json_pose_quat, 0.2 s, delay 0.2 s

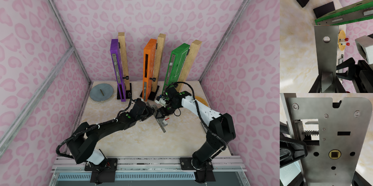R 273 -82 144, -10 55 -83, 50 -69 -52, 68. L 300 -31 166, 51 -68 -53, 10 -57 82, 20. Camera -111 59 883, 63 0 -78, -1 -100 0
{"right": {"position": [0.273, -0.082, 0.144], "rotation": [0.290, -0.920, -0.262, -0.030], "gripper": 0.068}, "left": {"position": [0.300, -0.031, 0.166], "rotation": [0.435, 0.859, 0.168, 0.212], "gripper": 0.020}}

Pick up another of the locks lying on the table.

{"right": {"position": [0.273, -0.083, 0.144], "rotation": [0.290, -0.920, -0.261, -0.029], "gripper": 0.093}, "left": {"position": [0.301, -0.031, 0.169], "rotation": [0.439, 0.857, 0.165, 0.212], "gripper": 0.000}}
